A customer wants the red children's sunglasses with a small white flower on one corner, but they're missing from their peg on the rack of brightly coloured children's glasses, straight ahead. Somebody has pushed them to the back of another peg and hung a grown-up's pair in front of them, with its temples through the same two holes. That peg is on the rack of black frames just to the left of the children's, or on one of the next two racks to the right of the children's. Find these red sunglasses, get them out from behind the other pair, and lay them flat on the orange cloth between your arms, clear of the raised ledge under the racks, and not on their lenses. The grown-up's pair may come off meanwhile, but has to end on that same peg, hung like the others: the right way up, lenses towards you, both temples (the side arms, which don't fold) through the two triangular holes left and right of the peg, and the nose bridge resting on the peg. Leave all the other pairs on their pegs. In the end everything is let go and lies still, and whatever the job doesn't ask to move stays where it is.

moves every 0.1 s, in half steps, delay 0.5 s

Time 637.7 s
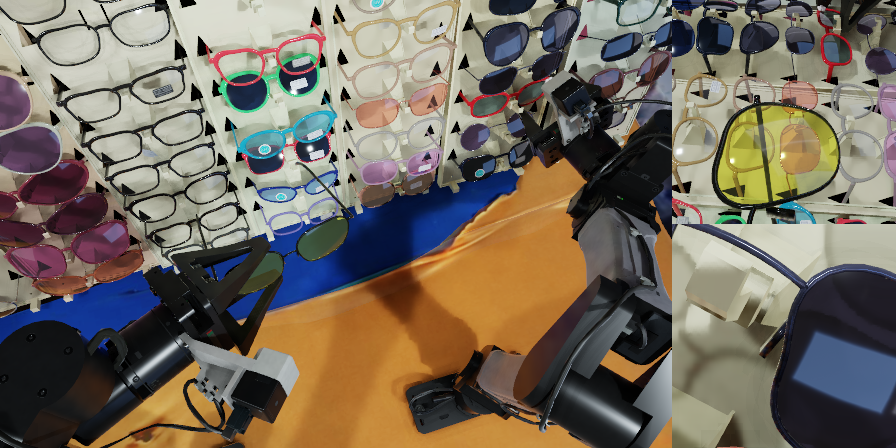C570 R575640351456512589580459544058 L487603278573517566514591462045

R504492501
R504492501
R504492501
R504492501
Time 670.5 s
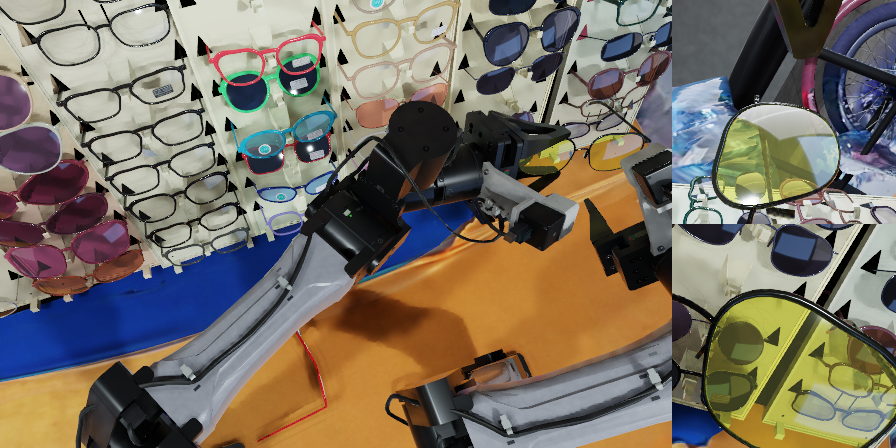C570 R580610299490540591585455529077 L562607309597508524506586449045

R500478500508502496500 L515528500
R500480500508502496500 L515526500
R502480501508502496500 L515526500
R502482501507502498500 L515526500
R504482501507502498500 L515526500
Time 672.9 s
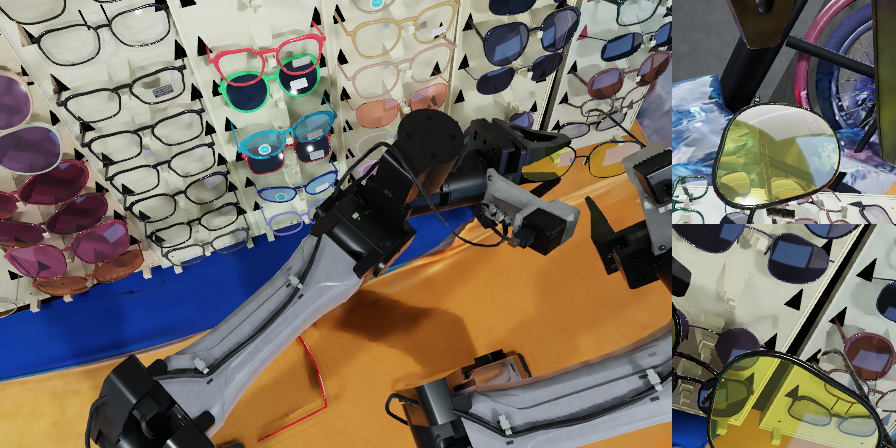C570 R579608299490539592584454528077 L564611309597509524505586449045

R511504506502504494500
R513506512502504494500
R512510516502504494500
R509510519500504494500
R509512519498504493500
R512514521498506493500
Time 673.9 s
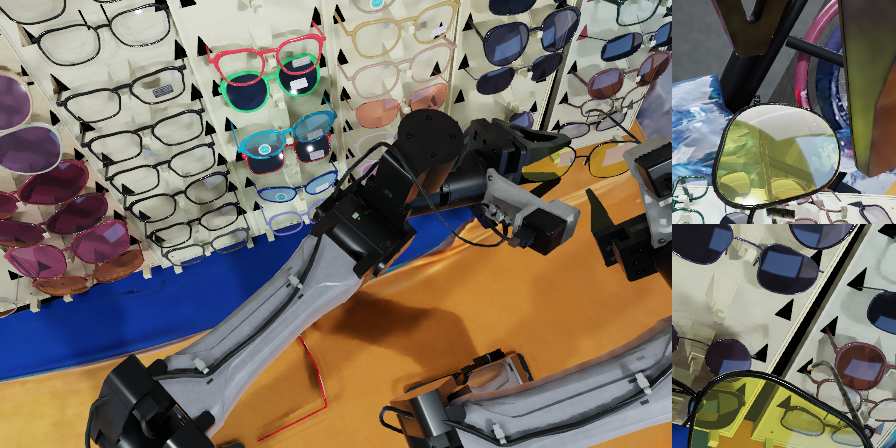C570 R579608302490536593584454527077 L564611309597509524505586449045

R513508511498506493500
R512510508498506493500
R509506505499504496500
R508502502501504498500
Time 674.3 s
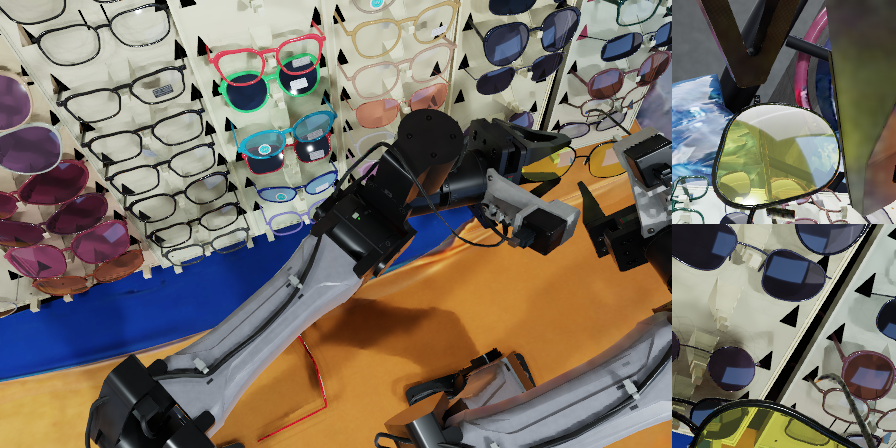C570 R579610305489537592585455528077 L564611309597509524505586449045

R508500501
R508500502
R508500502
R508500502502502494500
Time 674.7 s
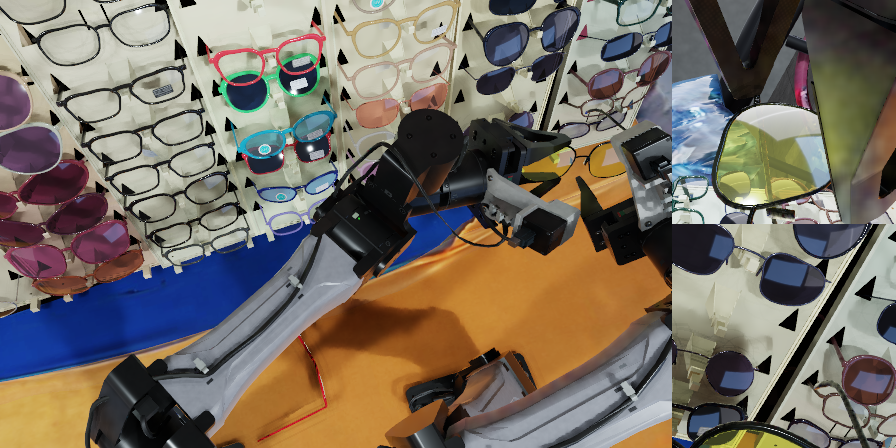C570 R579610306489537592585455528077 L564611309597509524505586449045

R508500501500502494500
R508500502500502494500
R506500502500502494500
R508500502500502494500
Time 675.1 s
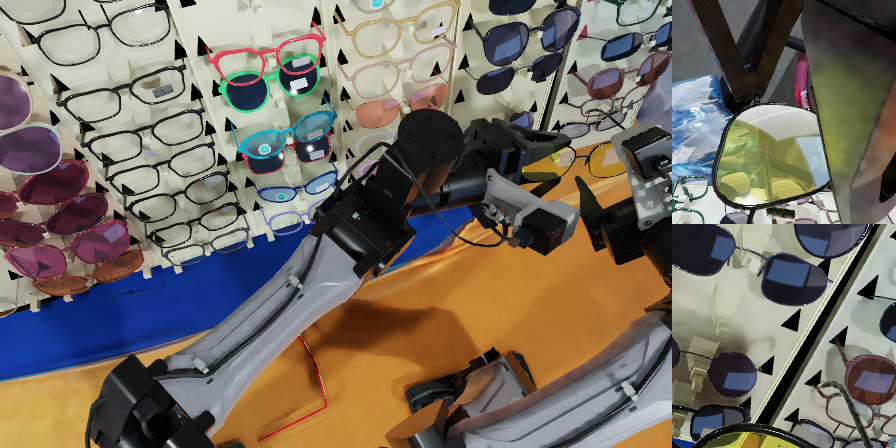C570 R578610306489537592586456527077 L564611309597509524505586449045

R508500501500502494500
R508500501500502494500
R508500501500502494500
R506500502500502494500
R506500502500502494500
R506500502500502494500
R508500501500502494500
R508500501502502494500
R508500501500502494500
R506500502500502494500
R506500502500502494500
R508500502500502494500
R508500501500502494500
R508500501502502494500
R508500501500502494500
R506500502500502494500
R506500502500502494500
R507500504502502494500
R509500505502504494500
R506500506500504494500
R504502508500502494500
R505504506500502494500
R507504504500504494500
R510504503500506494500
R508506502500504494500
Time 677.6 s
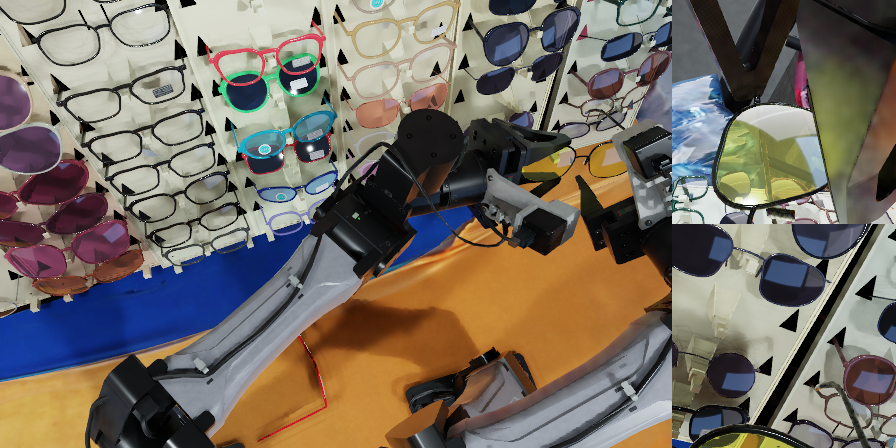C570 R579610306489536593586456527077 L564611309597509524505586449045

R508506502500504494500
R508508502499504496500
R508506502499504496500
R508506502500504494500
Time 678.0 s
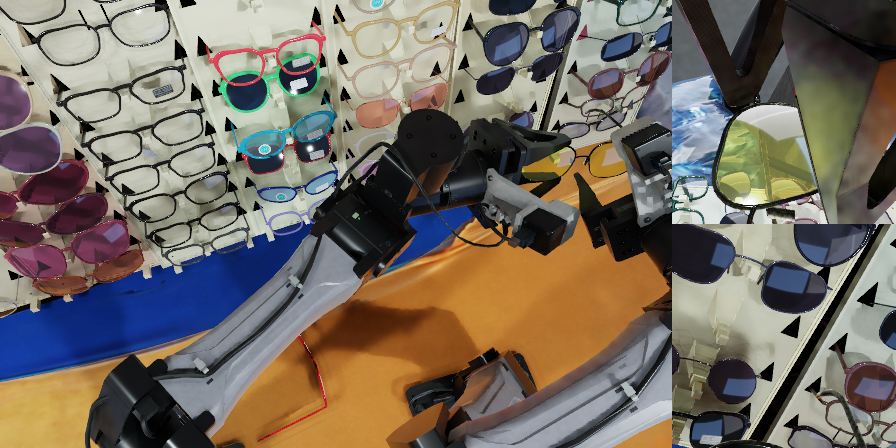C570 R578609307489536593585456528077 L564611309597509524505586449045

R508506502500504494500
R508506502498504493500
R508506502497504495500
R508506501497504495500
R508506501499504496500
R508506501499504496500
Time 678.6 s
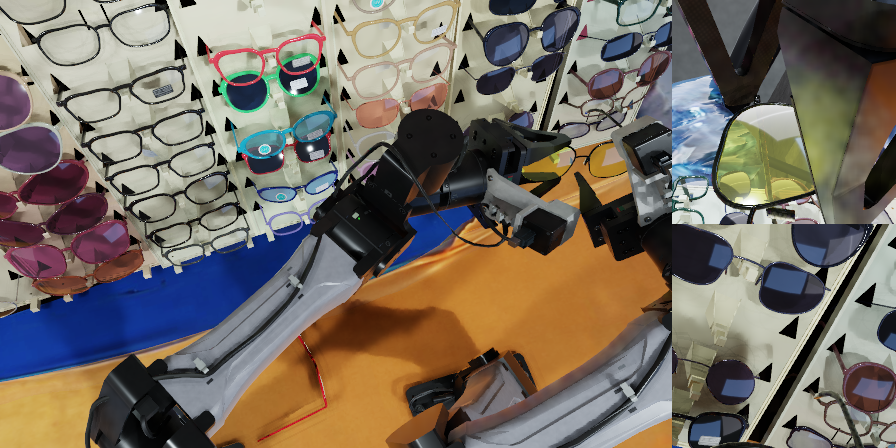C570 R578609307489536593585456527077 L564611309597509524505586449045

R508506501499504496500
R508506501499504496500
R508506501499504496500
R508506501499504496500
R506504500499504496500
R504502501
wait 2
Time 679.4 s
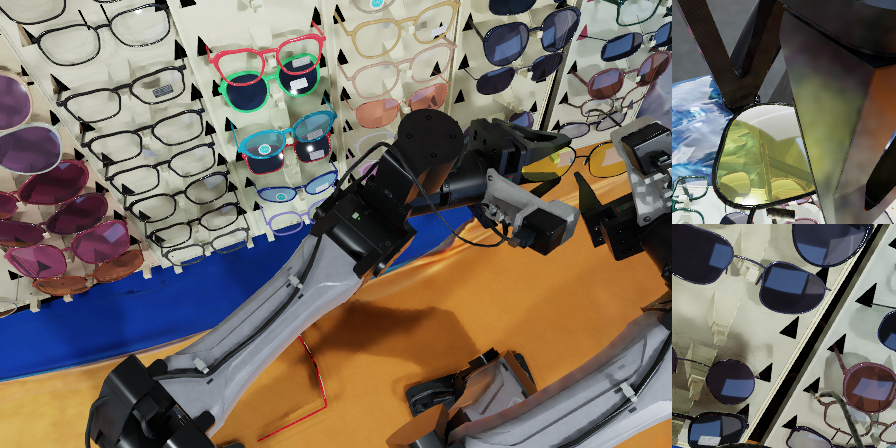C570 R578610307489536593585456527077 L564611309597509524505586449045

hold
hold
hold
hold
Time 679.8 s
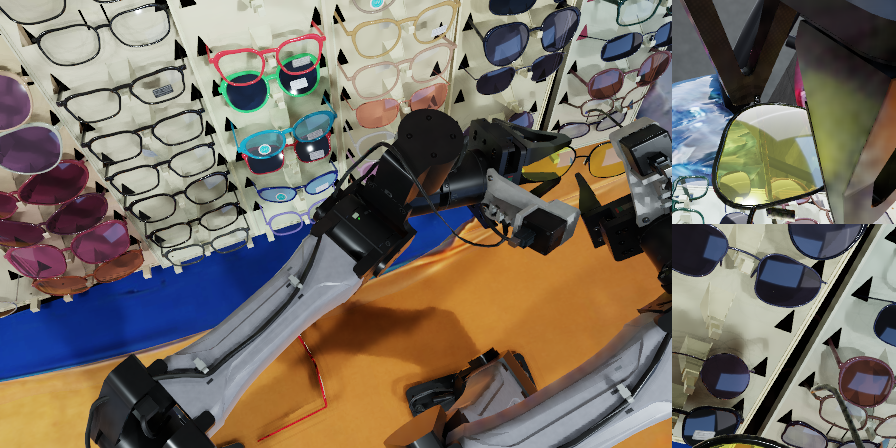C570 R579610307491536593585454526077 L564611309597509524505586449045

hold
R500500500500500500494
R500500500500500500494
R500500500500500500489
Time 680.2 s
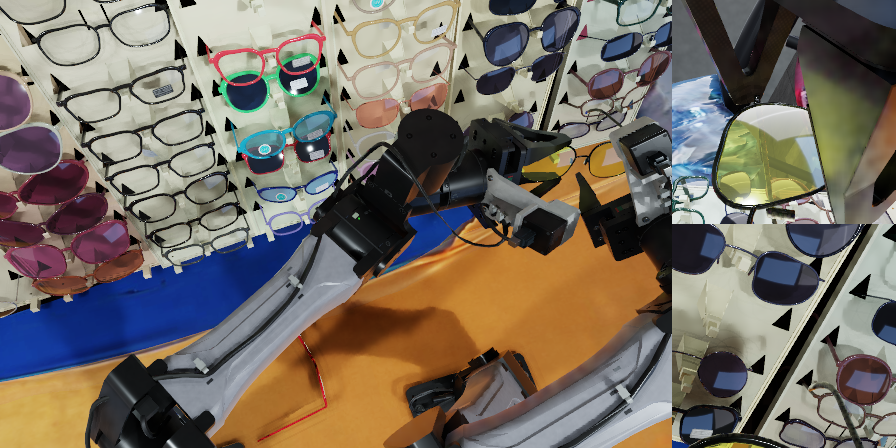C570 R579610307491537593585454526077 L564611309597509524505586449045

R500500500500500500489
R500500500500500500489
R500500500500500500489
R498500499500500500489
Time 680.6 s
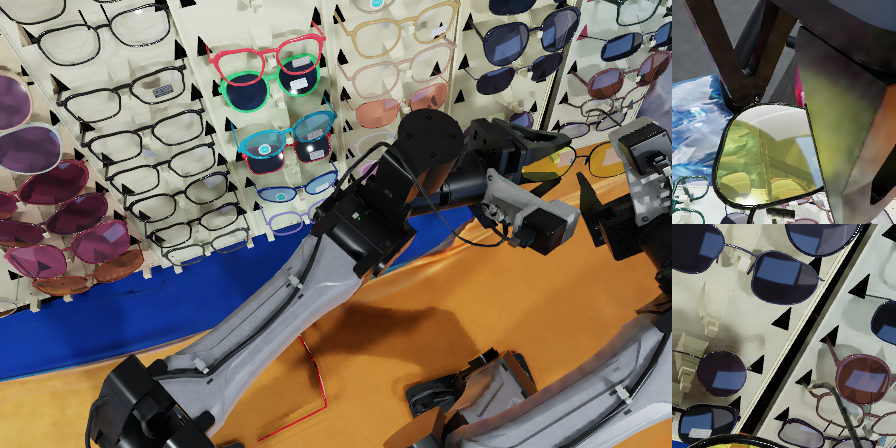C570 R579610307492537593585454526072 L564611309597509524505586449045

R498500499500498500489
R500500500500500500494
R498500499500500500494
R498500499500500500494
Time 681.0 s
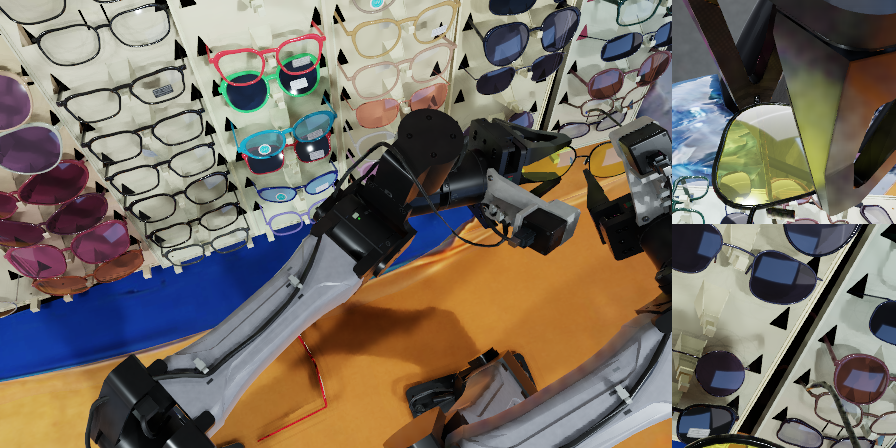C570 R579610307492537593585454526061 L564611309597509524505586449045

R500500500500498500504
hold
hold
hold
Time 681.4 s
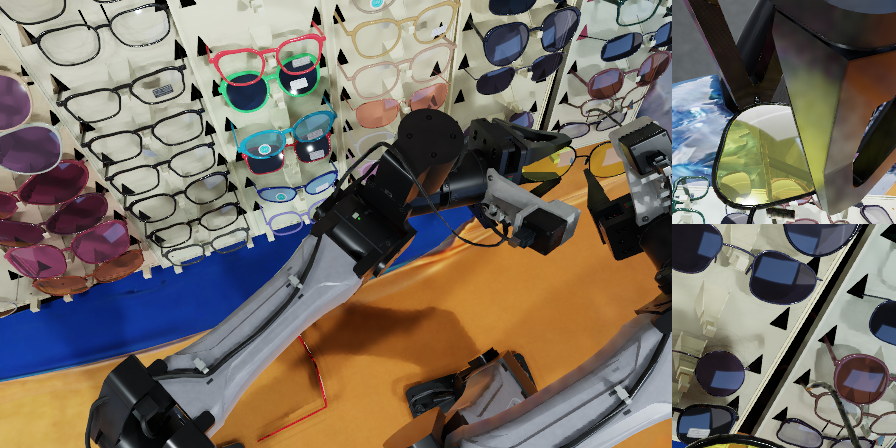C570 R579610307492537593585454526061 L564611309597509524505586450045

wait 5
R496498499
R494498498
R494498498
R494498498
R496498499
R494498500
R494498500
R494498498
hold
R496498499
R494498500
R494498500
R496498499
hold
R496498499
R494498498
R494498498
R494498498
R494498500
R494498500
R494498498
hold
R496498499
R494498500 L500500500500500500535
R494498500 L500500500500500500535
R496498499 L500500500500500500522
hold
hold
R496496501
R496496501
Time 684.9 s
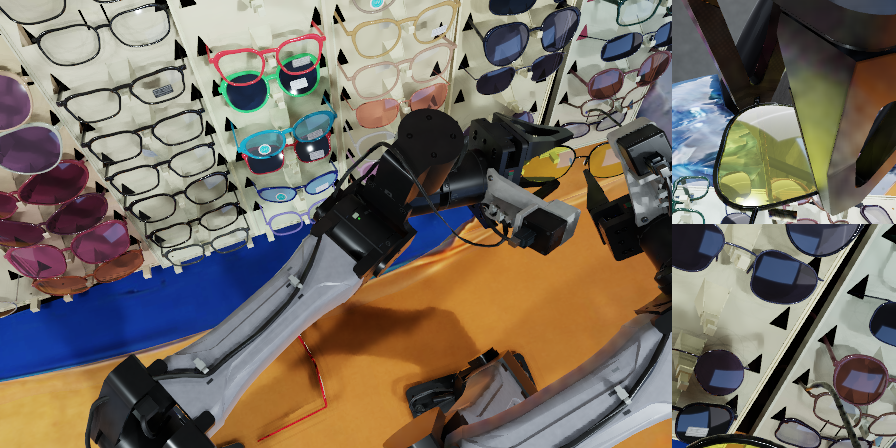C570 R579610307492537593584452527061 L564611309597509524505586449078

R497496501
R498496499
R498496499 L496500499
R497496501 L492498498
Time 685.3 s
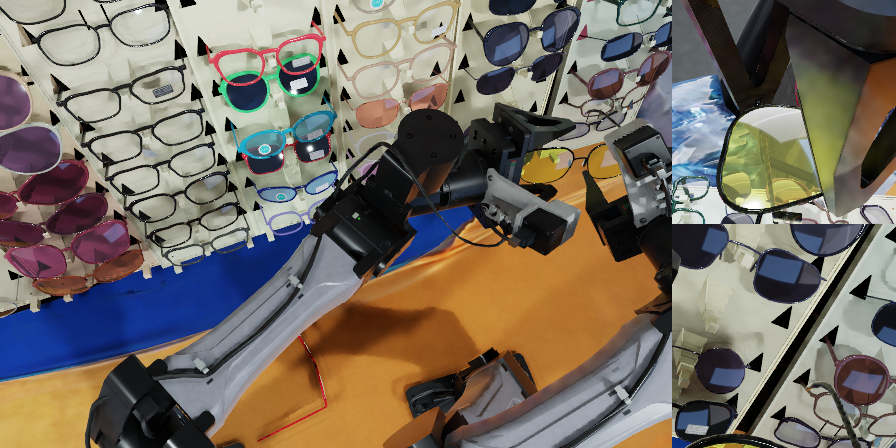C570 R579610307491537593583452527061 L564611309597509524505586449080

R497496501 L473498492
R497496501 L456496488
L429494478
L408476471
R501496503 L393458466508496496500
R501496504503498505500 L393452462509494497500
R501496504 L415464465509496499500
R503498509505496504500 L417476463508492502500
R505502516507492504500 L415492463504488508500
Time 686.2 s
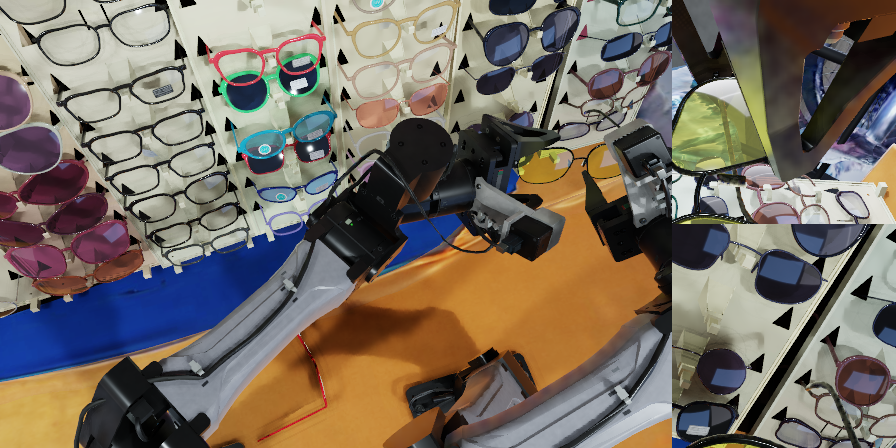C570 R579610307491537593583452527061 L558616308596513525503584446080

R508506521508490507500 L404502459501482509500
R511506518507492504500 L426498470501486509500
R513510519507492504500 L423502471501482509500
R512512521509490505500 L419512472499480510500
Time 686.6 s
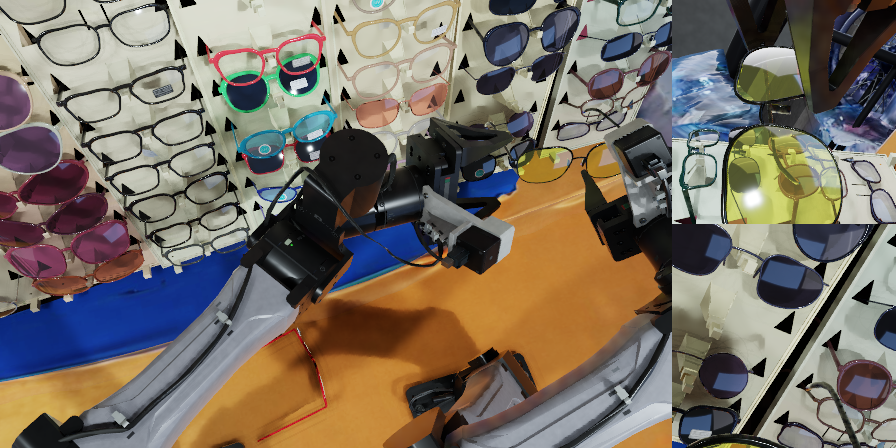C570 R578610307490536593583452528061 L545609304595509530507586450080

R513518525509488505500 L401524467496476513500
R510512520508488502500 L418514474496480511500
R512510521508488501500 L419510472499480510500
R510512522510488501500 L417518470498478512500
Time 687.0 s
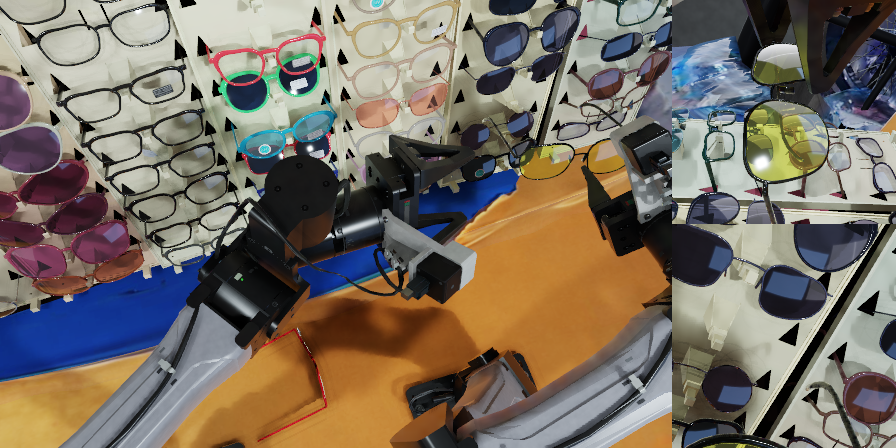C570 R580611310485534593584456530061 L534606298594509534508588453080

R511514524510486503500 L404530465495476515500
R508514521508488502500 L422522473496480513500
R507512523508488501500 L421520471496480511500
R505514523508488501500 L419530470494480513500
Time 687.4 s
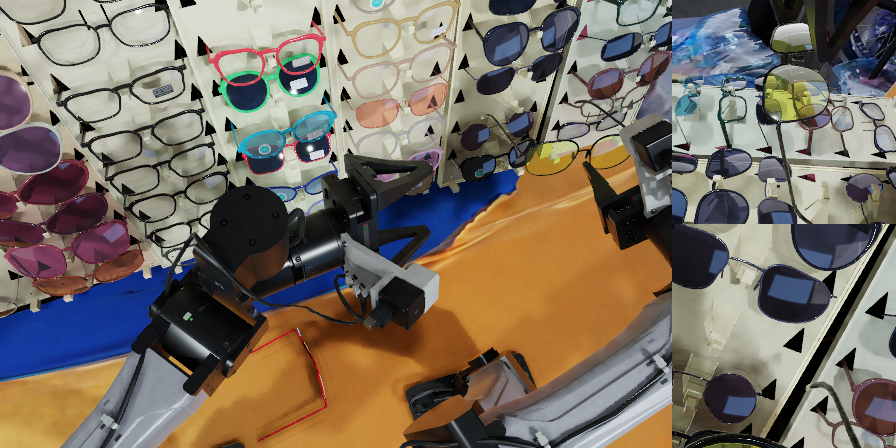C570 R582614312479532593585459533061 L523604293590511542510589455080

R507518525508488502500 L406534464493478515500
R506516521506492502500 L426526470494482511500
R504516522504492501500 L427524466496482511500
R502514521504494501500 L428532469494482511500
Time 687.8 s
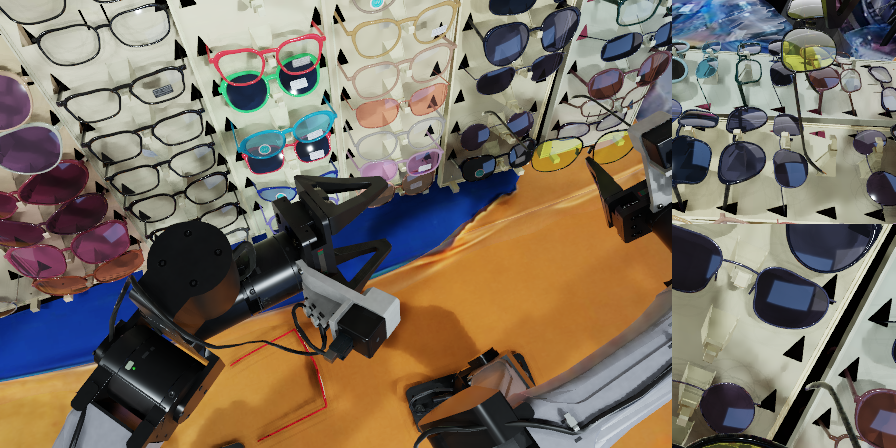C570 R584616315475529592585461536061 L512603289586512550512590458080

R501516523503494503500 L423534471494480513500
R502516520 L437530474494484511500
R502516521 L451526476495488509500
R502514521501498504500 L458526480496490507500
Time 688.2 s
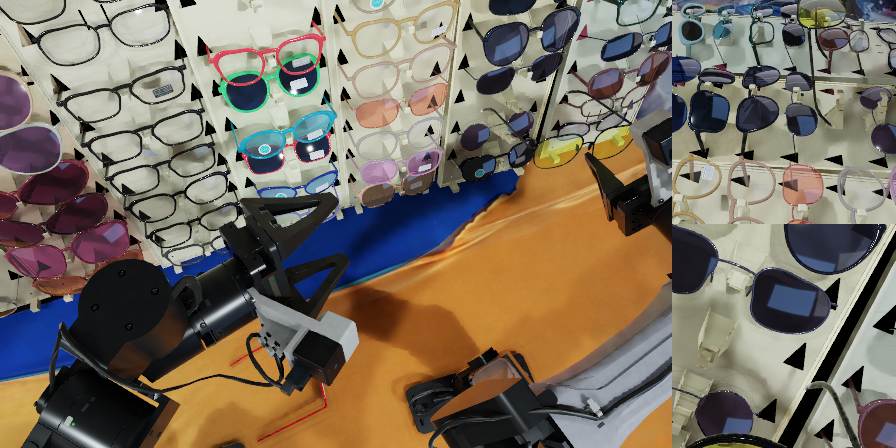C570 R585618318471527592584462538061 L501601284581513557513591460080

R503516524 L462522482496490505500
R503518524 L474522483497494503500
R503520524 L486524485494498505500
R504520520 L490530491492498504500
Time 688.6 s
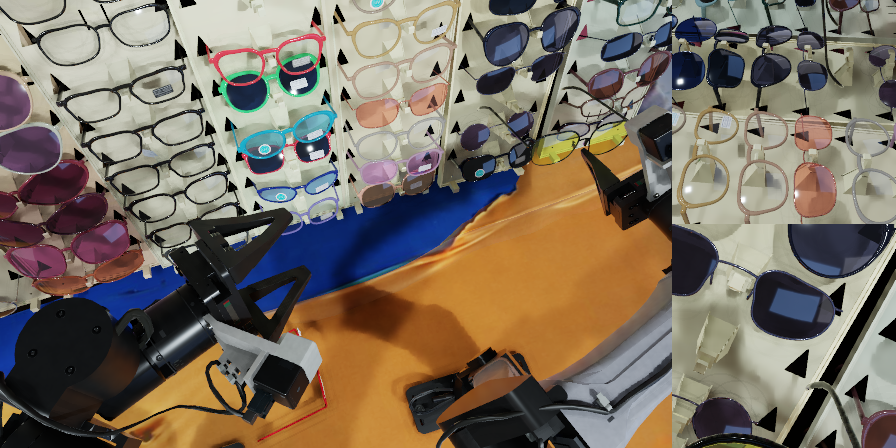C570 R585619320469526591583461540061 L492601281576514564515592463080

R504520520497502501500 L492530493492500504500
R506520521 L492528493494500505500
R507522519 L492528493494500505500
R507522517496504501500 L494528492494500505500
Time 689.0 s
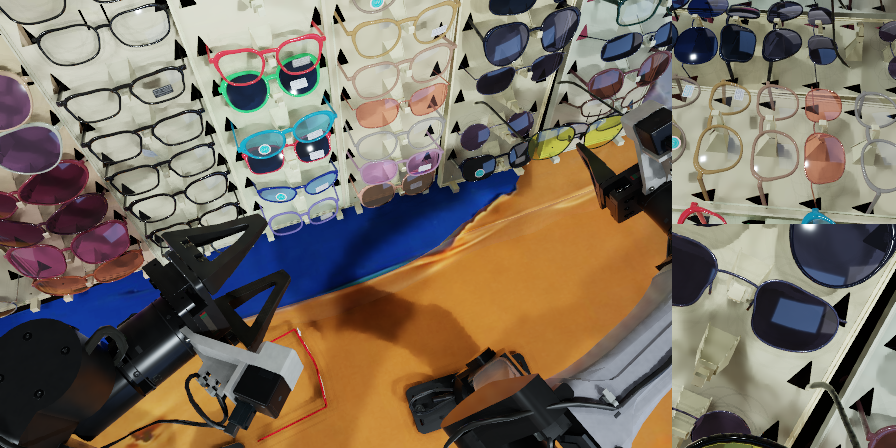C570 R583620323466524591583463541061 L488600279573513567516592465080

R508522513496506501500 L494528492492500504500
R509522511496506499500 L495528490492500504500
R510520509494506498500 L494528492492500504500
R510516507494506498500 L494526492495500503500
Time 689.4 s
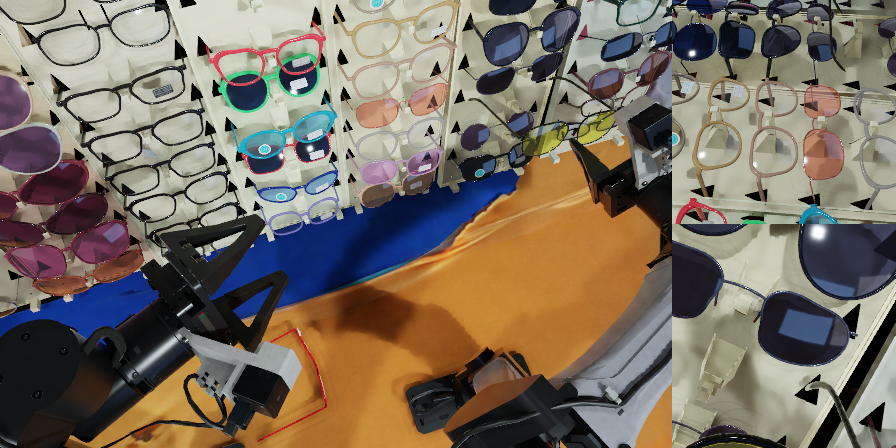C570 R582621325464523590583463543061 L487600279572513568516592465080

R508514507496506499500 L496526492495500503500
R508514507496506499500 L496526492495500503500
R508514507496506499500 L494524492
R508514507497504497500 L494524492
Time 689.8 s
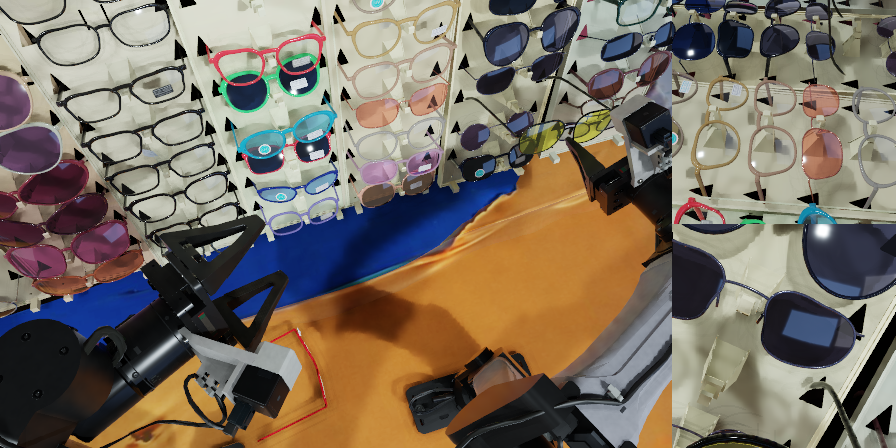C570 R582622325464523590583464543061 L487600279572514568516592464080

R508514507497504497500 L494524492
R508514507497504497500 L494524492
R508514507497504497500 L495524490
R508514507497504497500 L495524490
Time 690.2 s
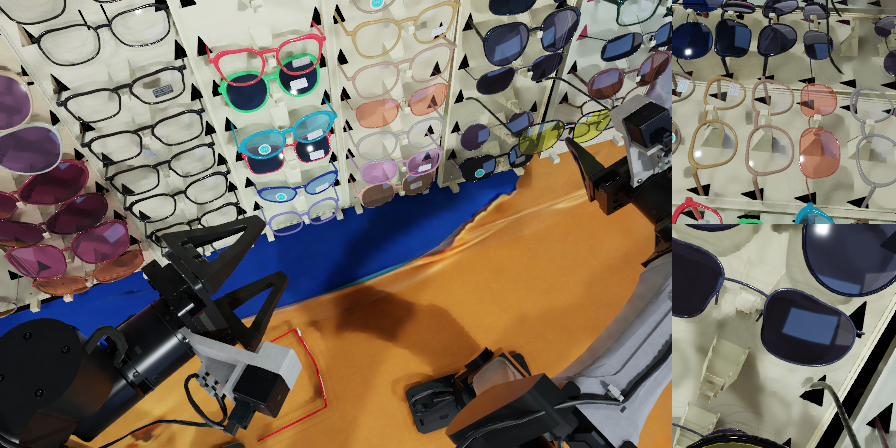C570 R582622326464524590583465543061 L487601279572514568516592464080

R508514507497504497500 L495524490
R508514507497504497500 L494522492
R507512504 L494522492
R505506504 L496518492
R504504501 L496518492
L496518492
L495518494
L495516494
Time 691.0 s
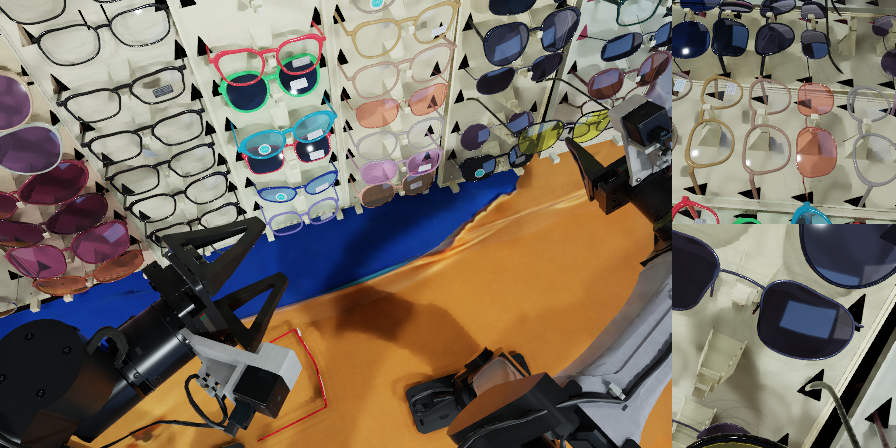C570 R583624326465525590583464542061 L487601279572515567515592464080

L495516494
L495516494
L495516494
L495516494
L497514495
L499508496
L501504498
L501504498
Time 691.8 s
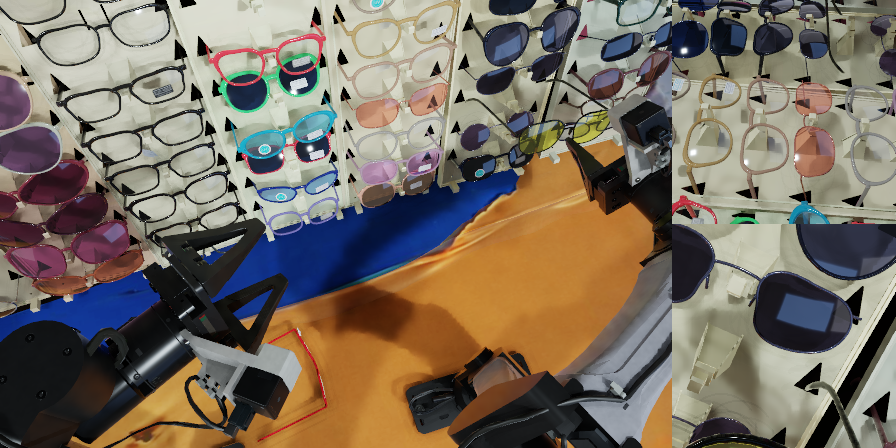C570 R583624326466525590583464542060 L487602279572515567515592463080

hold
hold
R499500502
R501500504
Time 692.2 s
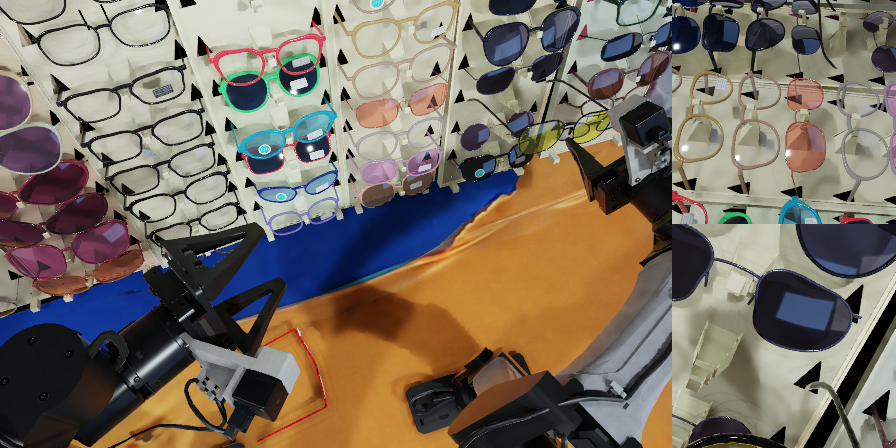C570 R583624326466525590583464542060 L487603279572516568515591462080

R500500506503502499500
R499502508
R497502510
R496498511
R496498511
R497498510503500497500
R497500510
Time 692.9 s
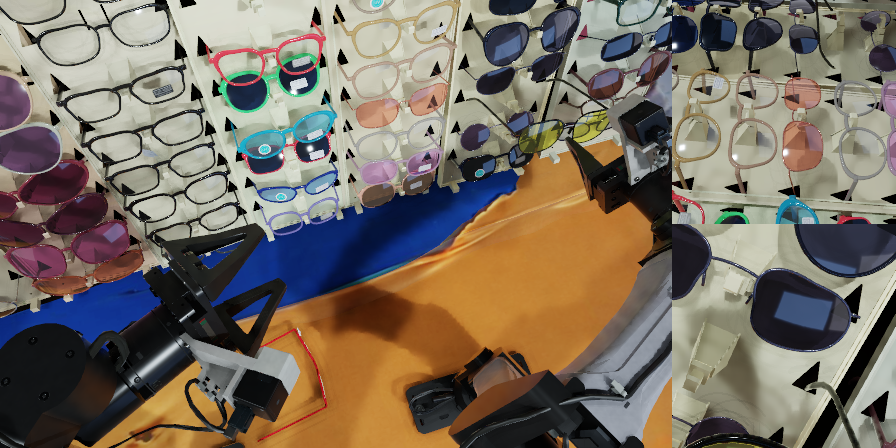C570 R583625327466525591584464542060 L487603278572516567515591462080

R497502510
R497506510
R499508510
R499506508
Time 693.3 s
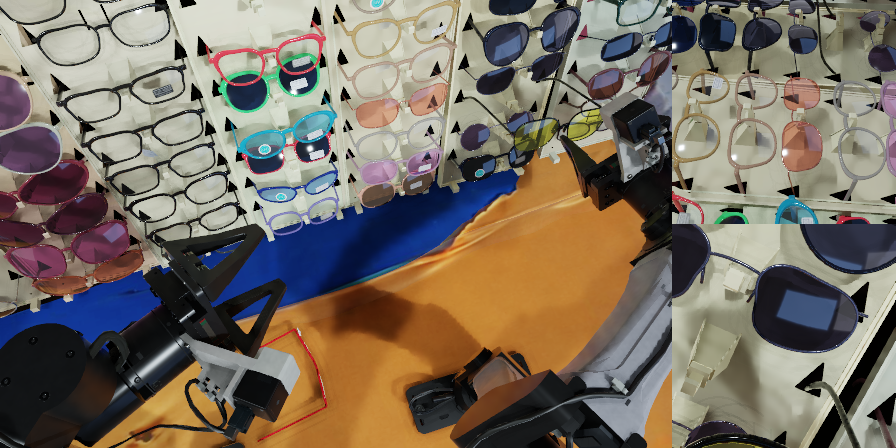C570 R583626329466525591583463542060 L487604278572516567515591462080

R499508508
R499510508501502498500
R499510508
R501510511
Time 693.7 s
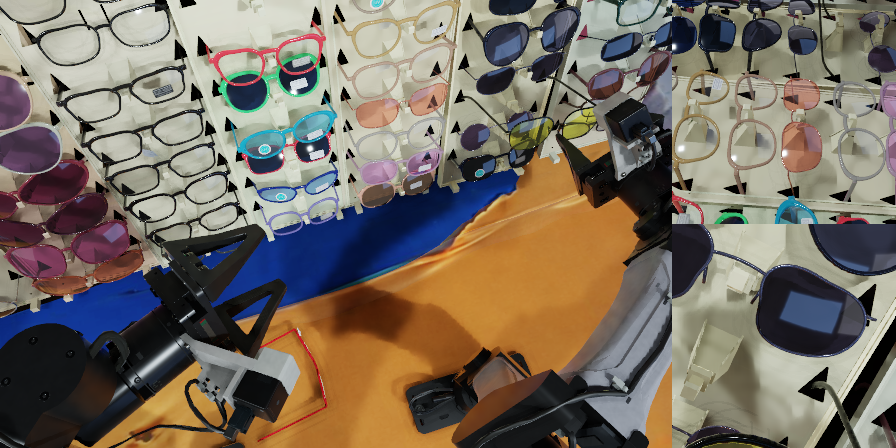C570 R582627330466525591583462542060 L487604278572516567515591462080

R500512513
R500512513501502498500
R500512513
R502510513501502496500
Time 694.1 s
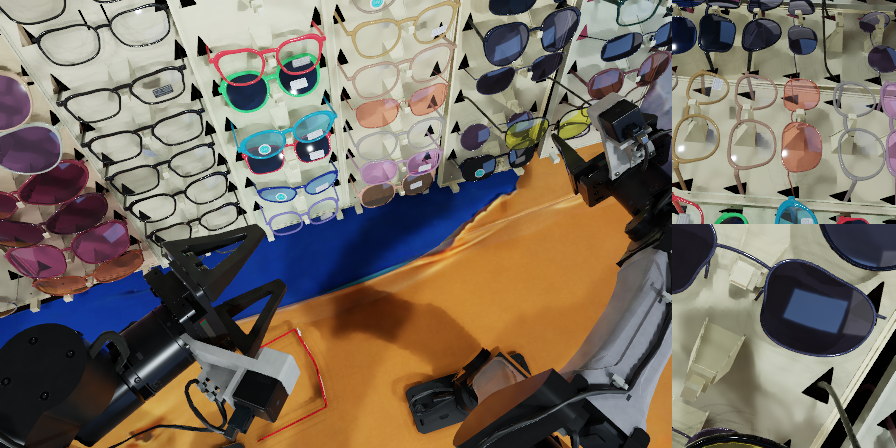C570 R581629331466524591582462542060 L487604278572516567515591462080

R502508513
R502508515
R502508515
R502506513
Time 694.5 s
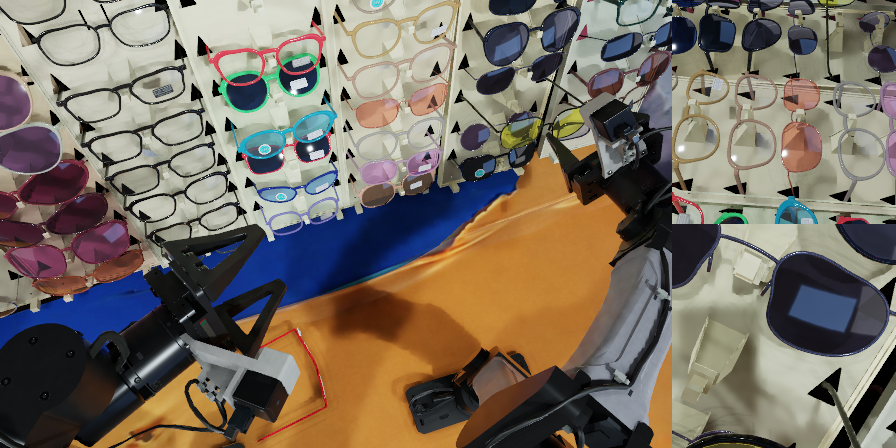C570 R581631333465524591582461542060 L487604278572516567515591462080

R502504515
R502504515
R499504516
R501504517501502496500
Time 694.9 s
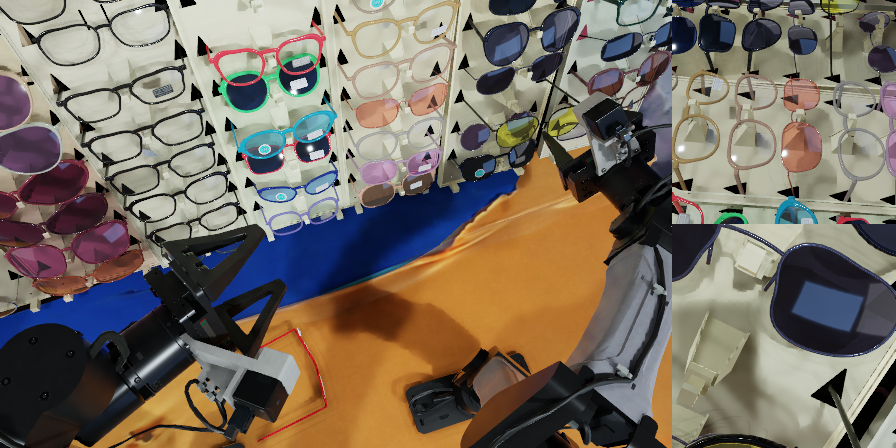C570 R580633334465525590582461542060 L487604278572516567515591462080

R501502517
R502500515
R501500517
R501500517
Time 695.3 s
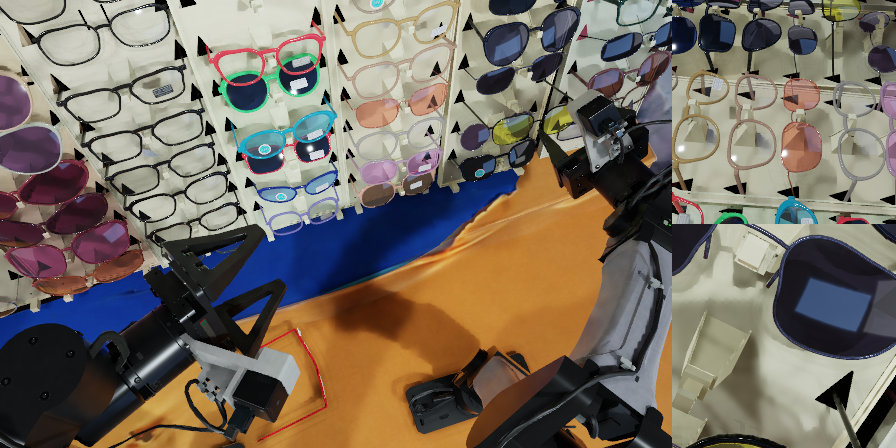C570 R579634336465525590582461542060 L487604278572516567515591462080

R501500517
R501502517
R501502517
R502500515
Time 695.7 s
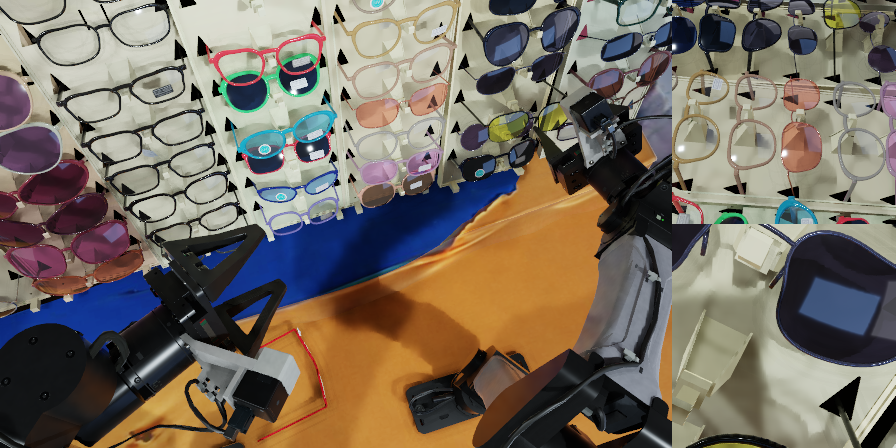C570 R579635338466526590581460542060 L487604278572516567515591462080

R500500513503500499500
R501498511
R499496508
R500496506
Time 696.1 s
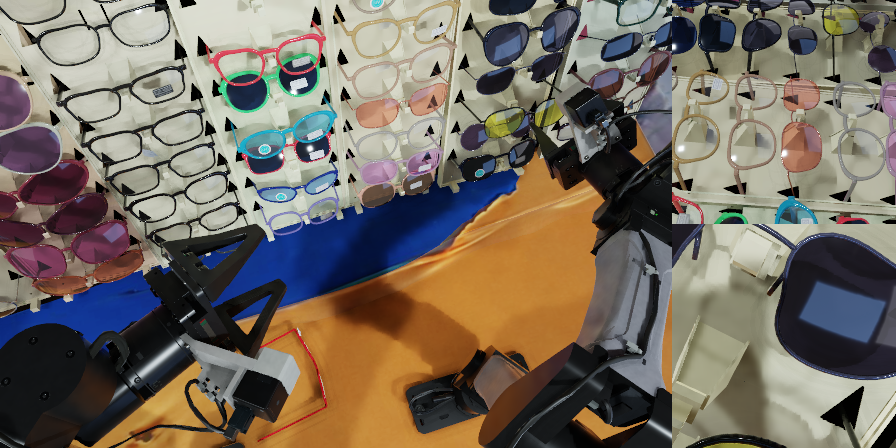C570 R578637341465526590581460543060 L487604278572516567515591462080

R503494505
R503496503
R503496503
R503496503
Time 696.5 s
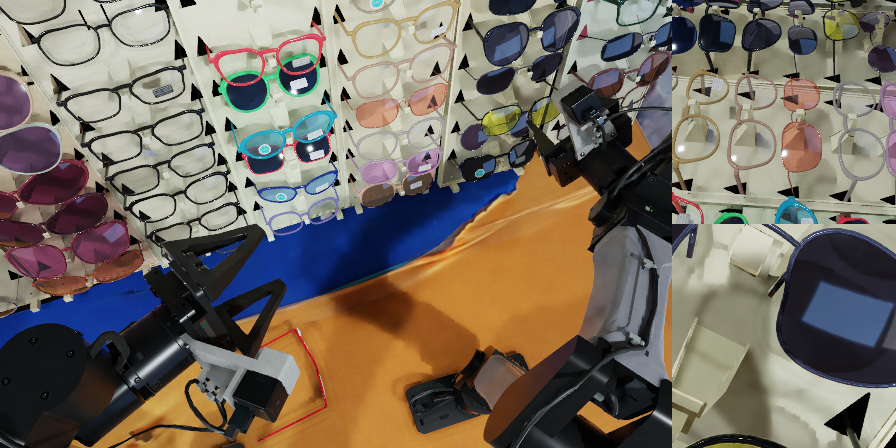C570 R578637342465526590581460543060 L487604278572516567515591462080

R503496503
R503496503
R503496503
R503496503
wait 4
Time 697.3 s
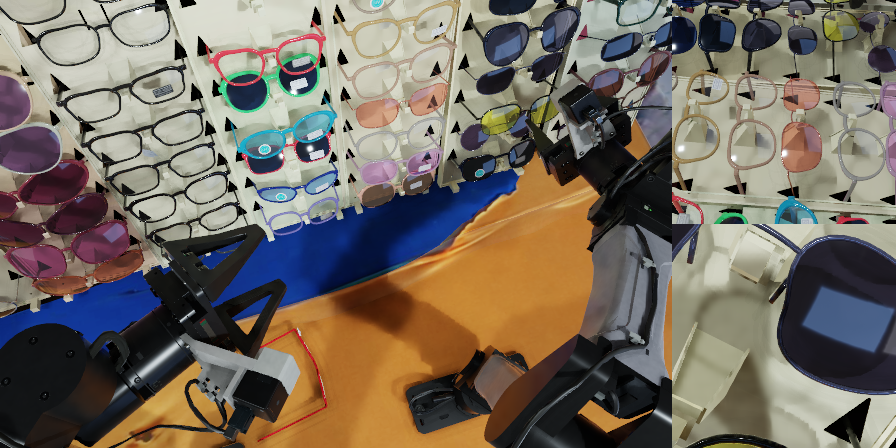C570 R578637342465525590581459543060 L487604278572516567515591462080

R501498504
R500498506
R499500510
R500498515
R500496513501502496500
R500496515
R500494515
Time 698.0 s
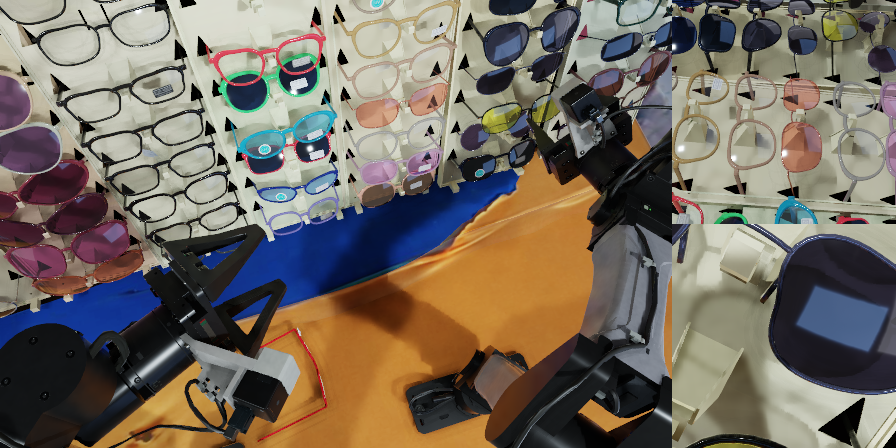C570 R578637343465526590581459542060 L487604278572516567515591462080

R499494516
R500500500500500500500
hold
hold
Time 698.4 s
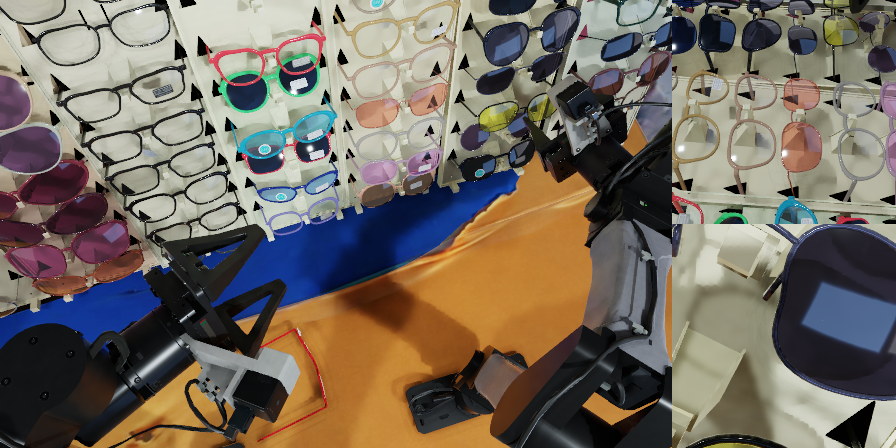C570 R577639344465526590581460543060 L487604278572516567515591462080

R501500496
R501500496
R502498494
R502498492
R502498492
R506490487503502499500
R509480484506504495500
R507480483506504495500
R505480485506502495500
R502488488503500499500
R498496493
R498498493500498500500
R498498493
R498496493
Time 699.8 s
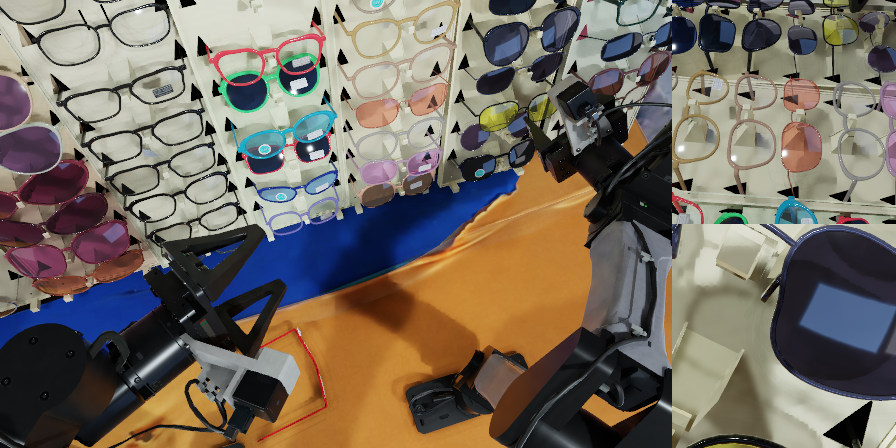C570 R578638344466526590581459542060 L487604278572516567515591462080

R498496493
R500496494
R498496493
R498498493
R498498493
R498498493
R498498493
R498496493
R498498493
R497496495
R497496495
R497496495
R497496495
R495496494
R495496494
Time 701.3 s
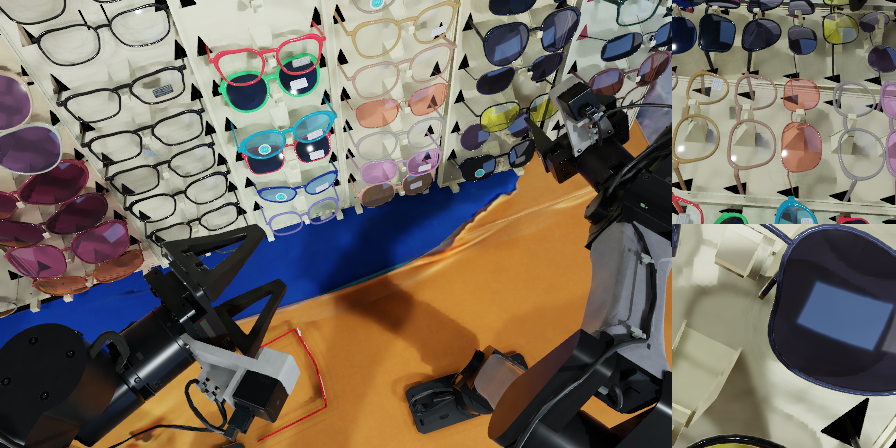C570 R578638343466526590581459542060 L487604278572516567515591462080

R495496494
R495494496
R495494496
R495494496
R495494496
R495494496
R497494497
R497496497
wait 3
R500498500
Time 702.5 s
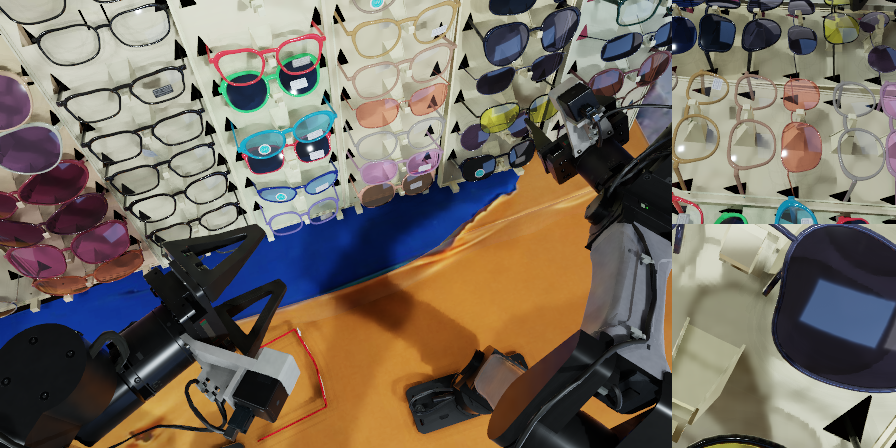C570 R578638343466526590581460543060 L487604278572516567515591462080

R499496502
R501496504503500499500
R500494506
R499494508
R498494512504500499500
R497496516
R498496518506498500500
R500498521
R499502523
R497508524
R494512525501496503500
